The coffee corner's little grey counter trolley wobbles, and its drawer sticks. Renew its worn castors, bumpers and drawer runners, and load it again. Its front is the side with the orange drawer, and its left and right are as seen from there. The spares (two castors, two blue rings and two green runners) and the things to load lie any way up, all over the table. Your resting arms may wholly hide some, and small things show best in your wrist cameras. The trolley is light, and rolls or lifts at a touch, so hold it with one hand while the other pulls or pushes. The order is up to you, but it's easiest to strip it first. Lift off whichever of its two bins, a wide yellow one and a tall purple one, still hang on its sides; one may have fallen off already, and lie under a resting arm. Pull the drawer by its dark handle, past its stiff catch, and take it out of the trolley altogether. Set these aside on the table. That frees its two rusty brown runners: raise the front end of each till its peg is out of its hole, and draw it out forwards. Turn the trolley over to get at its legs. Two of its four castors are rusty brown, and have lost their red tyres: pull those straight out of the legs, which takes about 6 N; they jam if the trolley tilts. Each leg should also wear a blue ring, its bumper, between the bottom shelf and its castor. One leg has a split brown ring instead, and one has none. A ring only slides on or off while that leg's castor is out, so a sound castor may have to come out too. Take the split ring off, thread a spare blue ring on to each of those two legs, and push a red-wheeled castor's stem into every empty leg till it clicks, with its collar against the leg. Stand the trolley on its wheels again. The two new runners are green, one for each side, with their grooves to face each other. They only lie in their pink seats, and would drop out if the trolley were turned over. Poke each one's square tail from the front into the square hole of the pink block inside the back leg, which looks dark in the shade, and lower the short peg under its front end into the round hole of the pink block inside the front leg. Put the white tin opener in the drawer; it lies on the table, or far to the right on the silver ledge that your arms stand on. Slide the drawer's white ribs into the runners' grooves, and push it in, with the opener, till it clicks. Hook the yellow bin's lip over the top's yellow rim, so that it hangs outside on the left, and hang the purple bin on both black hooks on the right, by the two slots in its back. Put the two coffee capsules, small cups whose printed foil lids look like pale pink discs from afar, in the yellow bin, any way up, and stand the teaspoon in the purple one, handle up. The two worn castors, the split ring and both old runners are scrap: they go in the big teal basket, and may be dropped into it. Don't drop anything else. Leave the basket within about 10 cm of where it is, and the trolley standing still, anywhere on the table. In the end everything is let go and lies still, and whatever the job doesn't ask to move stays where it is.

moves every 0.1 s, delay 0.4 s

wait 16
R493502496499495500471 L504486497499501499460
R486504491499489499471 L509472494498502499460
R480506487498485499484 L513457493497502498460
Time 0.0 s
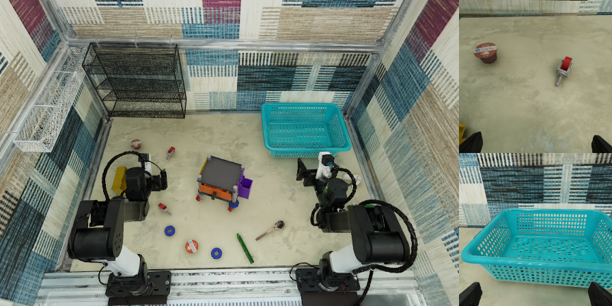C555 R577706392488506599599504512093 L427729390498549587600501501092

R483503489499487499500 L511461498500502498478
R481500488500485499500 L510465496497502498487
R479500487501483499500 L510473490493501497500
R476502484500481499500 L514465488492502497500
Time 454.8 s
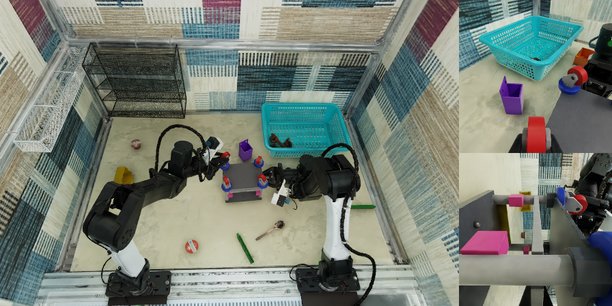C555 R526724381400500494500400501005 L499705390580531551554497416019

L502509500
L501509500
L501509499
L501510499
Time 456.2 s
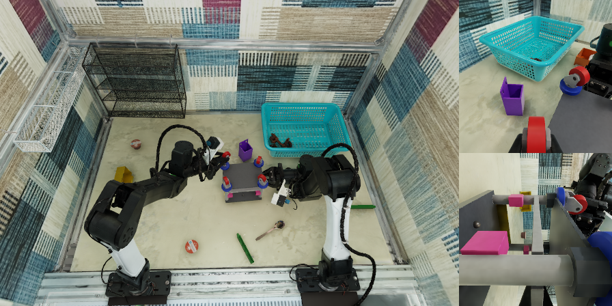C555 R526724381400500494500400501005 L499706391580531551554497416019

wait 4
L500502499
L500503498
L500504498
L500505498
L500505498
L500505499
L499505499
L500505499
L499505498
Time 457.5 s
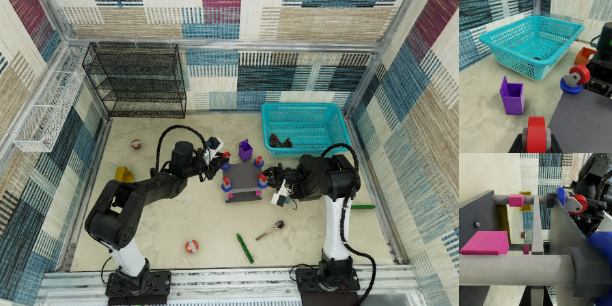C555 R526724381400500494500400501005 L499706391580531551554496416019

L500503498
L499503499
L499503499
L499503499
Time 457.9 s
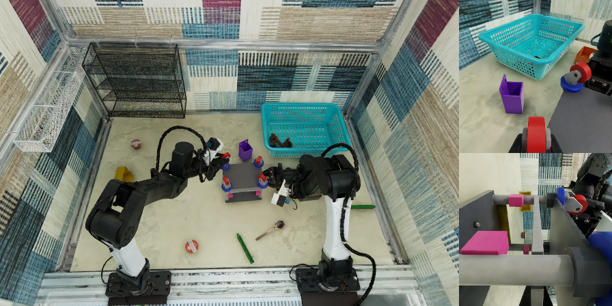C555 R526724381400500494500400501005 L499707391580531551554497416019

L500503498
L500503499
L500502499
L500502499
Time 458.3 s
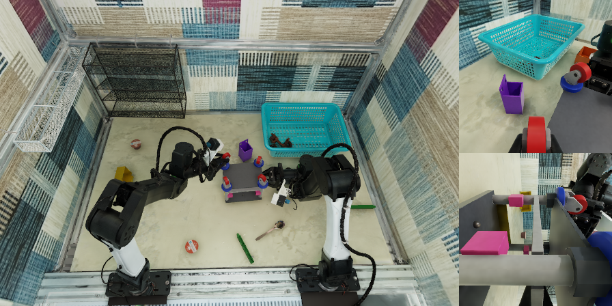C555 R526724381400500494500400501005 L499707391580531551554497416019

L500502499
L499502499
L500502499
L500502499
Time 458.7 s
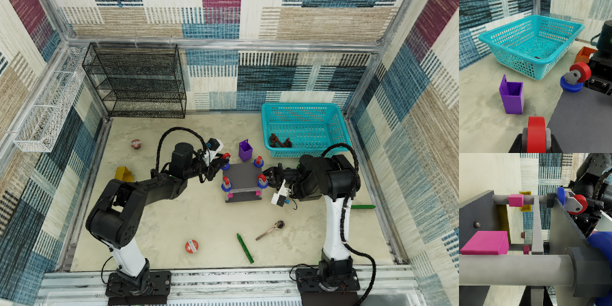C555 R526724381400500494500400501005 L499707391580531551554497416019

L499506499
L499509500
L499509500
L499511500
L499511500
L499510500
L499511500
L499511500
L499511500
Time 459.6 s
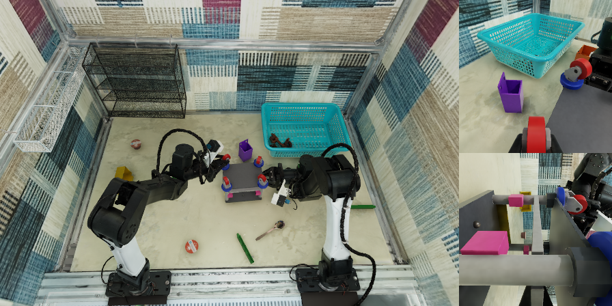C555 R526724381400500494500400501005 L499709391581531551554497416019

L499511500
L499510500
L499507500
L499505500
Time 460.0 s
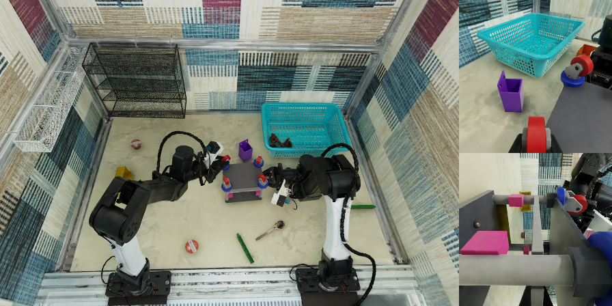C555 R526724381400500494500400501005 L499711391581530551554498416019

L499505500
L499505500
L499505500
L499504500
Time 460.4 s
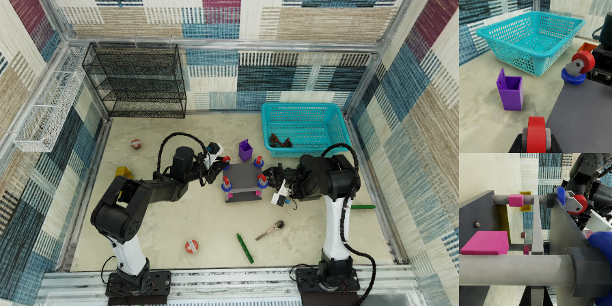C555 R526724381400500494500400501005 L499712391581530551554497416019

L499504500
L499504500
L499504500
L500504500
L500504499
L500504499
L499502500
L499500500
L500500499498500501514
L500501499498500501512
L500500499498500501510
L500497501
L500496501
L500496501
L494495497
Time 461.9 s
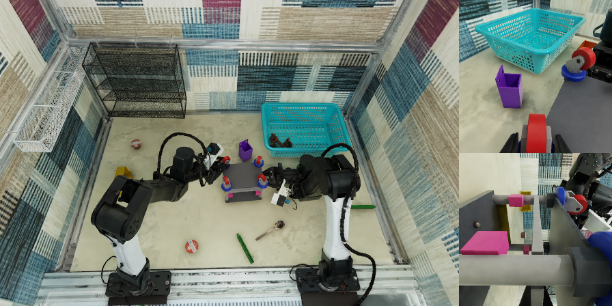C555 R526724381400500494500400501005 L499713390580531550554496416030

L489493495
L487492492
L485491491
L488491492
L491489492504501499500
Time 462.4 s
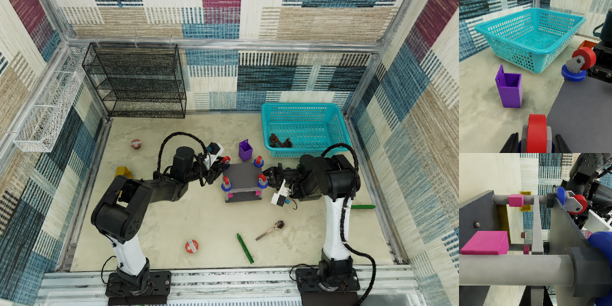C555 R526724381400500494500400501005 L499713390580532550554496416030

L492487492505501498500
L491486492505501498500
L491484493506502498500
L494477497508502497500
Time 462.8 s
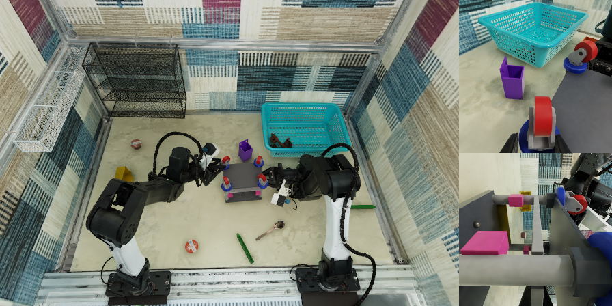C555 R526724381400500494500400501005 L495714389579535550556493417030

L499471499511503496500
L502469500512503496500
L502471500511503496500
L502471500511503496500
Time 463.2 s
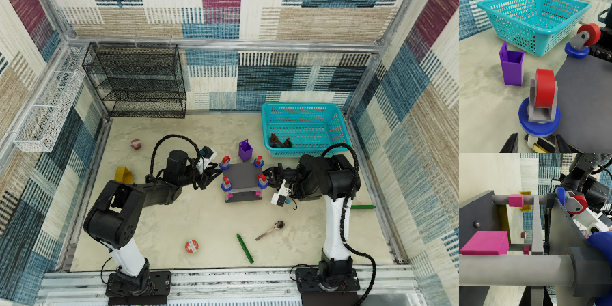C555 R526724381400500494500400501005 L491718386578539549557490418030

L502471500512503496500
L502473501511502496500
L502481502509501497500
L501488503506501498500
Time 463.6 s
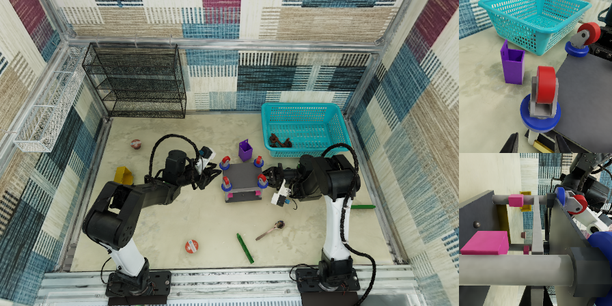C555 R526724381400500494500400501005 L491717386578539549556490418030

L501494503503500499500
L500497502
L500498502
hold
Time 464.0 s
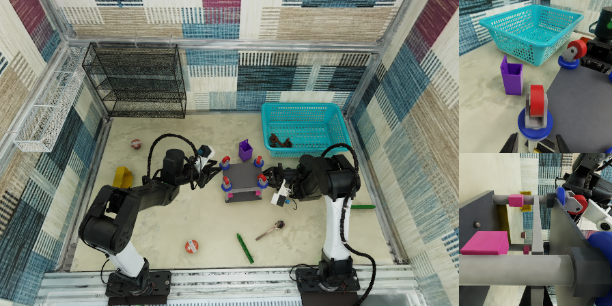C555 R526724381400500494500400501005 L492711386580533550554495416030

hold
hold
hold
hold
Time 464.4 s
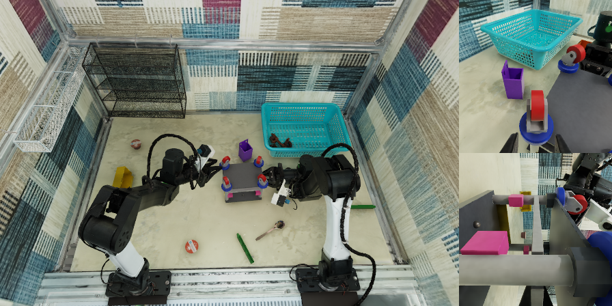C555 R526724381400500494500400501005 L492710386580532550554496416030

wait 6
R500500501500500500515
R501499501500501500515
R501499501500501500513
R500497501
R500497501
R500496501
R500496501
R500496501
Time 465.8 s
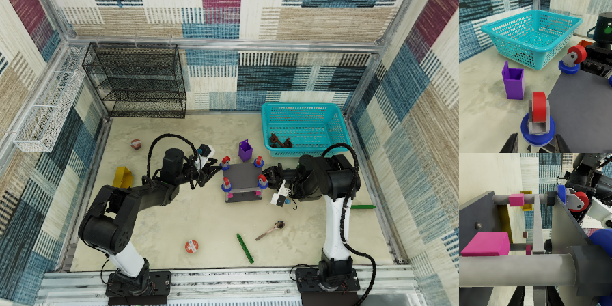C555 R526725381400500495499400504019 L492710386580532551554496416030

R500496501503499501500
R500497500503499501500
R500497500503499500500
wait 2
R500498500
R500496501
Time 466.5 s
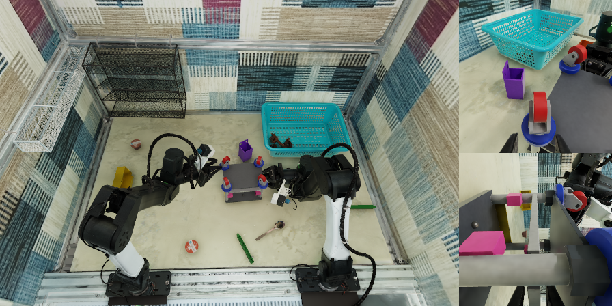C555 R526724381400500495500400503019 L492710386580532551555496416030

R500495501
R500495500
R500495499
R500496499
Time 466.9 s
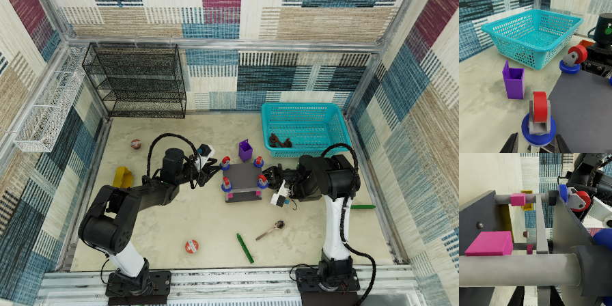C555 R526726381400501495499400504019 L492710386580532551555496416030

hold
hold
hold
R500502500
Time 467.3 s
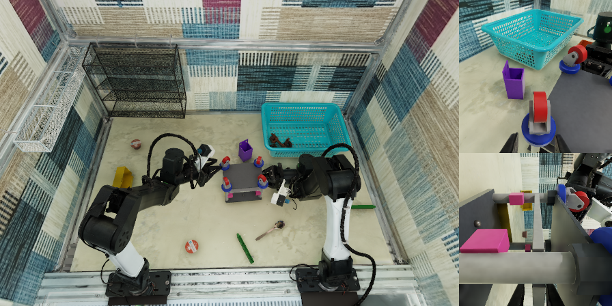C555 R526724382400501495499400502019 L492710386580532551555496416030

R500503500
R505503503500502500500
R509503505500504500500
R513503508500505500500
R515503509500505500500
R515503508499505500500
R514503508499505500500
R511503506499504500500
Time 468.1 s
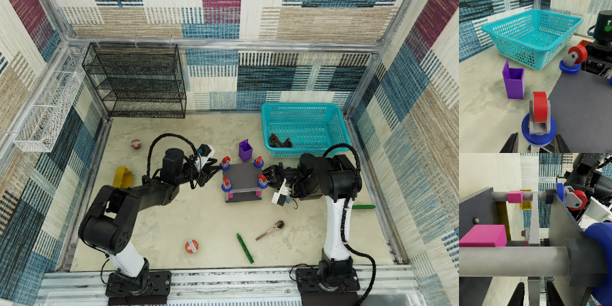C555 R528724383400501497499400501019 L492710386580532551555496416030

R510503505499503500500
R509503505499503500500
R509503505499503500500
R509503505499503500500
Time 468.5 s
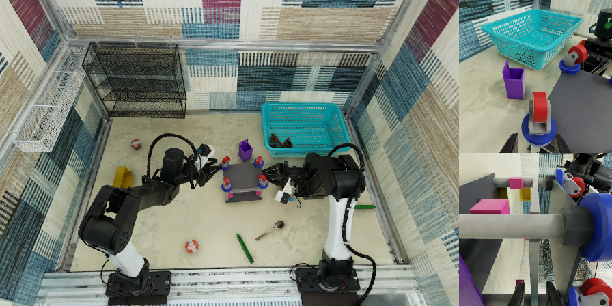C555 R532724385400501502499400501019 L492710386580532551555496416030

R507503505499503500500
R505503503
R503503502
R502503502
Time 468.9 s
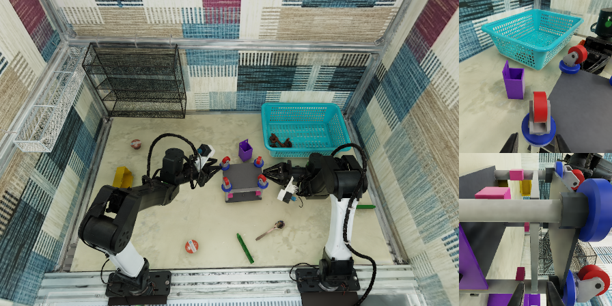C555 R535724387400501505499400501019 L492710386580532551555496416030

R501503502
R501503502
R501503502
R501503501
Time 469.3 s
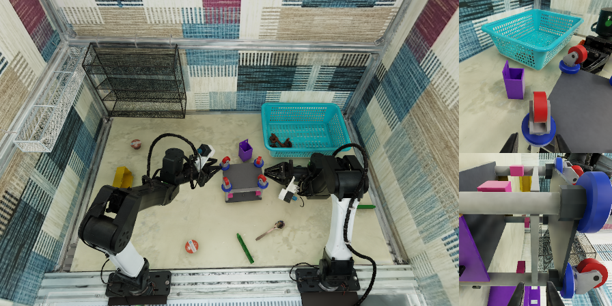C555 R536724387400501506499400501019 L492710386580532551555496416030

R501504501
R500504501
R500504501
R500504501
R500503501
hold
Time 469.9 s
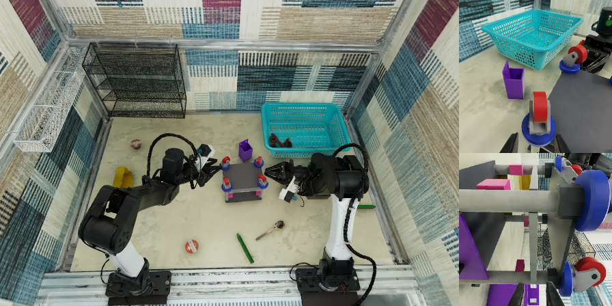C555 R536724387400501506499400500019 L492710386580532551555496416030

hold
hold
hold
R503498500495502501512
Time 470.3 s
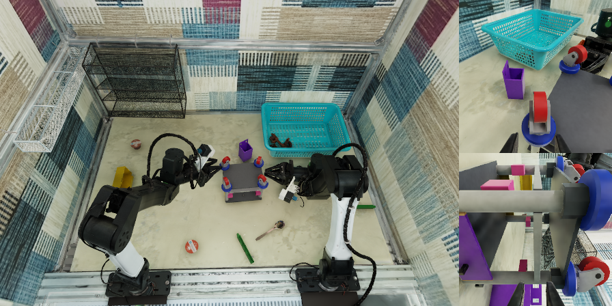C555 R536725387400501506499400501019 L492710386580532551555496416030

R506496499490504501512
R509494498486506501507
R510493496484508501500
R512488495481509502500
R513485496479510502500
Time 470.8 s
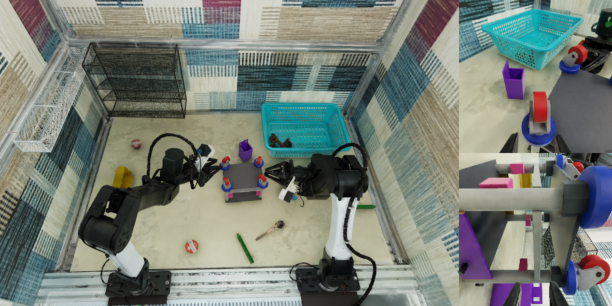C555 R537725388400500508500400504031 L492710386580532551555496416030

R515484497476511503500
R515484497475512503500
R514487497474512504500
R514490496473512504500
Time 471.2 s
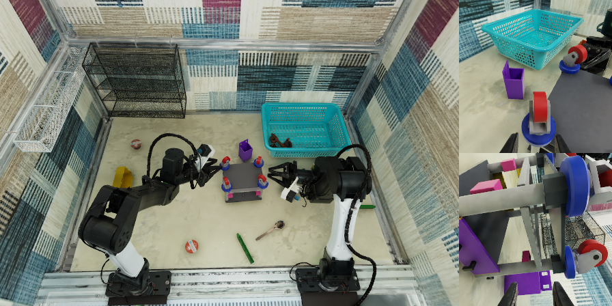C555 R541724387401501516502403522031 L492710386580532551555496416030

R515493496473512504500
R515494496472512504500
R515495495472512505500
R515497494472513505500
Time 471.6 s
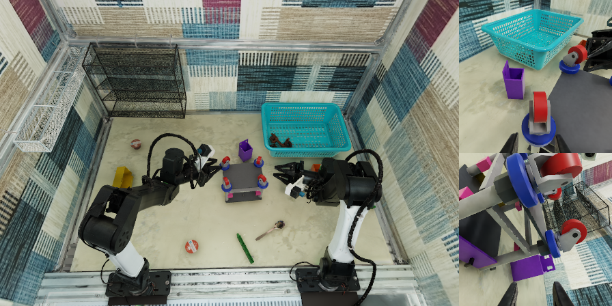C555 R545721387404504528509410543031 L492710386580532551555496416030

R515500493472513506500
R515500493472513506500
R515501493472513506500
R515501493472513507500
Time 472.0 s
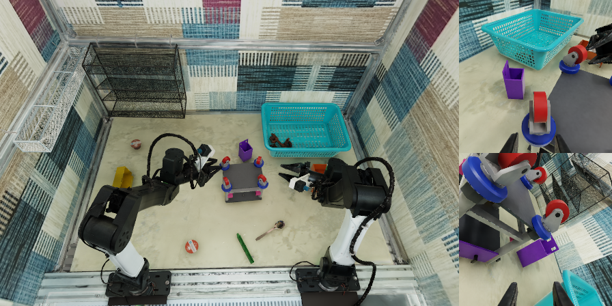C555 R551719387408509539519424562031 L492710386580532551555496416030

R514502492473513507500
R514504491473514507500
R514504490473514507500
R514503490473514508500
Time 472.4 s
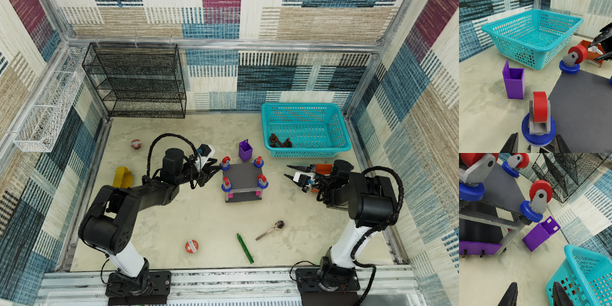C555 R556718387414515549532442575031 L492710386580532551555496416030

R515503490474515508500
R514505490473515508500
R514505489474515508500
R514505490474515508500
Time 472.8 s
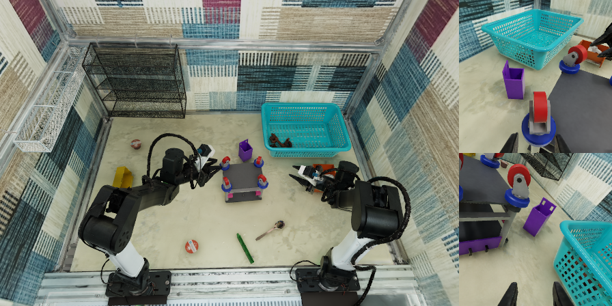C555 R561719386421523556547464581031 L492710386580532551555496416030

R514504491475516508500
R515502492476516508500
R515499494478516508500
R516496495479517508500
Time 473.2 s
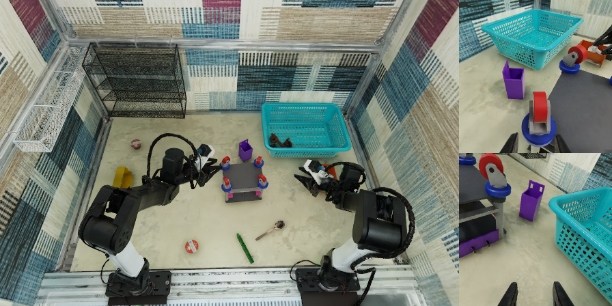C555 R567720385428533562561487578031 L492710386580532551555496416030

R516496495480517508500
R516496495480517507500
R516496495480517507500
R516496495480518507500
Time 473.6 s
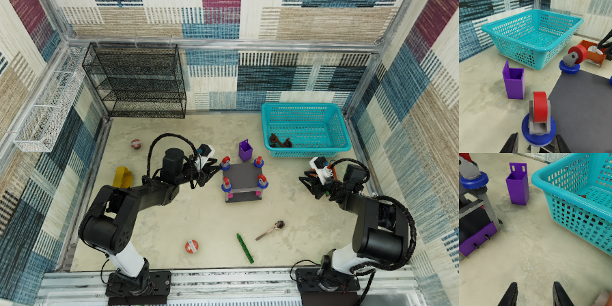C555 R572722383437543564574510566031 L492710386580532551555496416030

R516495494481518507500
R516496494481518507500
R516495494482519507500
R516495494482519506500
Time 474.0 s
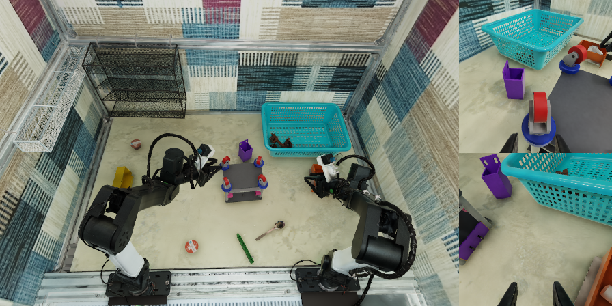C555 R577723382445553564583528548031 L492710386580532551555496416030

R516495494482520506500
R517494494483520506500
R517494494483520506500
R517495494483520505500
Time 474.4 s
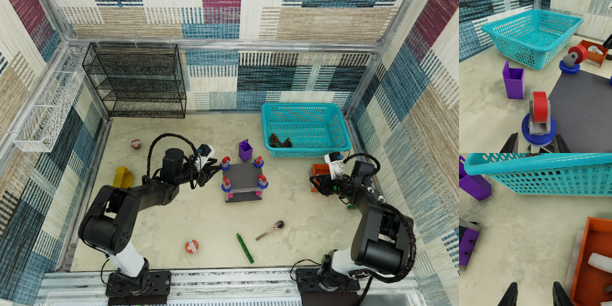C555 R582724381454564562588541523031 L492710386580532551555496416030

R516496494483520505500
R516498493483521505500
R517501492482521505500
R517502492482522505500
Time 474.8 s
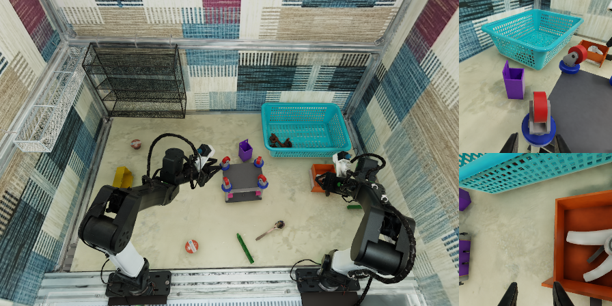C555 R588724380463573558588548497031 L492710386580532551555496416030

R517501492482522505500
R517501492483522504500
R517501492483522504500
R518501492483523503500
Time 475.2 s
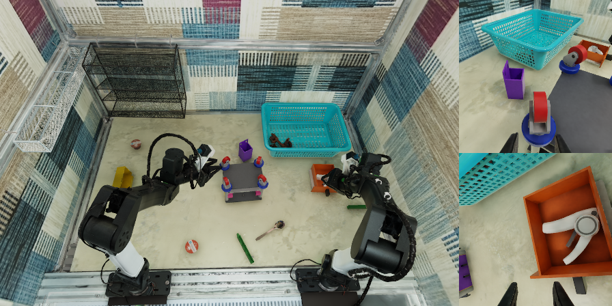C555 R593724379472581551582548470031 L492710386580532551555496416030

R518502492483523503500
R518502491483523502500
R517503490483523502500
R517504490483523501500
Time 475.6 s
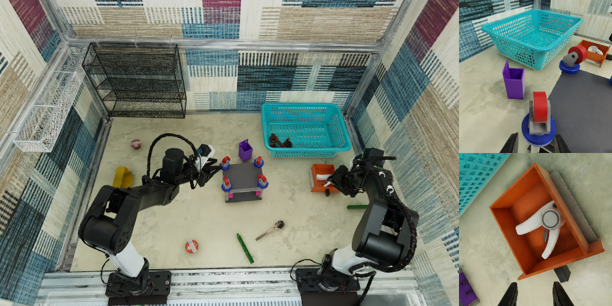C555 R599725378480588542571543444031 L492710386580532551555496416030

R517505489483523500500
R518506489484524500500
R518507489484524500500
R518508489484524499500
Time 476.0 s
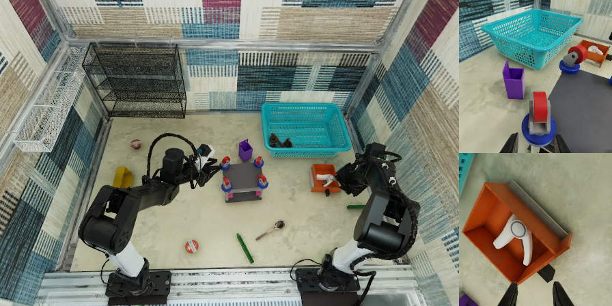C555 R605727377487594531555533423031 L492710386580532551555496416030

R515507490485521499500
R513507489487519499500
R511505489488516499500
R509504489490514499500
